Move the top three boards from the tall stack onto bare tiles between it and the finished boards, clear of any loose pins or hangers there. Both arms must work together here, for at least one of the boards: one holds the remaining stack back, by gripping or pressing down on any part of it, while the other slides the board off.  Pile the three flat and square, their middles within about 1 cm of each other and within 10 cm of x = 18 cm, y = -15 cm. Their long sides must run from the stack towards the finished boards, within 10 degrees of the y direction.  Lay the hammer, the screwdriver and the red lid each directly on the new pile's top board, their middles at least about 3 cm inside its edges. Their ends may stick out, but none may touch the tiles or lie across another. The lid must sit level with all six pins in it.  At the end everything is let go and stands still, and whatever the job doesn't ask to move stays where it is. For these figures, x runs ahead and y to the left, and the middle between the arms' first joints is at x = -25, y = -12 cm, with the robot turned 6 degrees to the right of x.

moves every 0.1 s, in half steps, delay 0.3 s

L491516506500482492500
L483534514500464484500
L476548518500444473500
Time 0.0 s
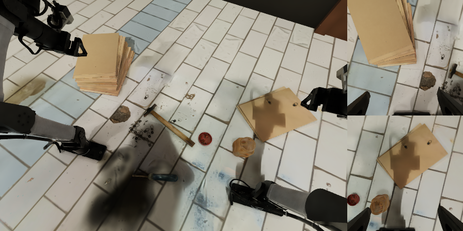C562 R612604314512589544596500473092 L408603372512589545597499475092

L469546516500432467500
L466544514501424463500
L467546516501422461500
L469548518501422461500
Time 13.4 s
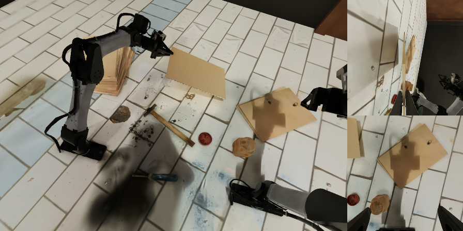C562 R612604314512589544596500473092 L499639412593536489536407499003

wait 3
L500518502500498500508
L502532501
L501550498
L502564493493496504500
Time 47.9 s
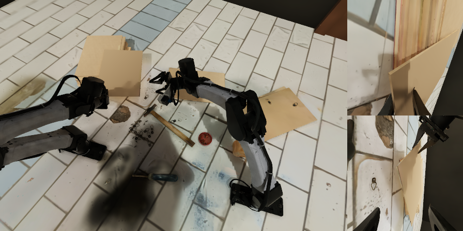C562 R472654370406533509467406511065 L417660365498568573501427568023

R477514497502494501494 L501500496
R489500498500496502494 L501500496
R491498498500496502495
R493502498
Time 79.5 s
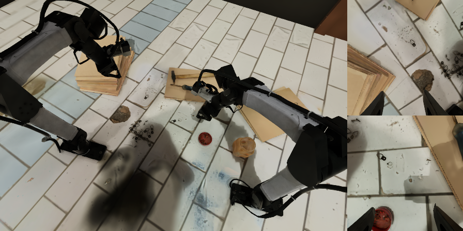C562 R532654331464591520560507580083 L441629370532593515544499410051

R539558441501538485500
R527536477504526491500
R519514493504516493500
R511496503507510494500
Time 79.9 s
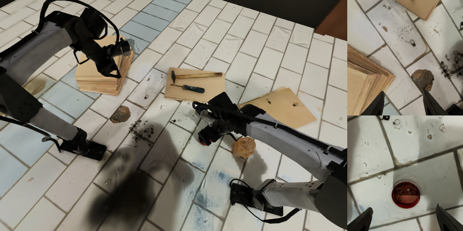C562 R536661312478595520576504565087 L441629370532593515544499410051

R507492504507506496500
R507492504507504496500
R507492504507504496500
R507494502505502497500
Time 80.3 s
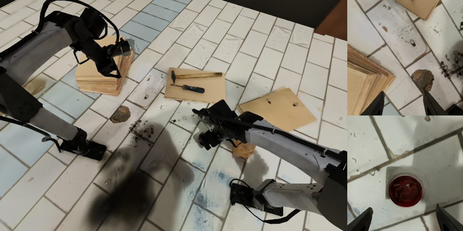C562 R538665310481596520580503560087 L441629370532593515544499410051

R505498503
hold
hold
hold
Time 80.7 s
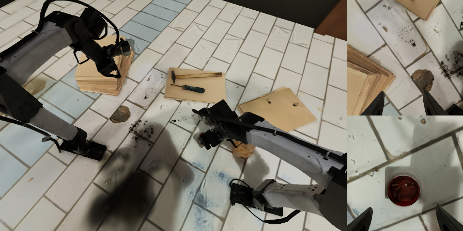C562 R539664311483596523581500559087 L441629370532593515544499410051

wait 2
R491526504
R482552511
R485570506
R495580497492502494500
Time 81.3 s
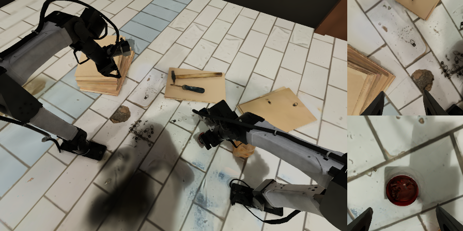C562 R539664311483595524581499558087 L441629370532593515544499410051

R501558494493502496500
R502536493495502495500
R503522495
R501518498
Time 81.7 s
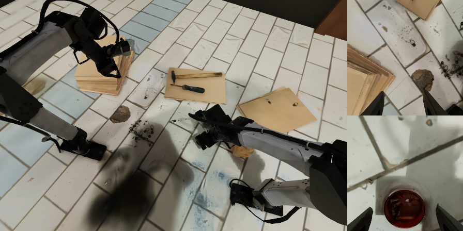C562 R536673313482595526581500559087 L441629370532593515544499410051

R503518497
R503516497
R503516497495500497494
R503514497495500497494
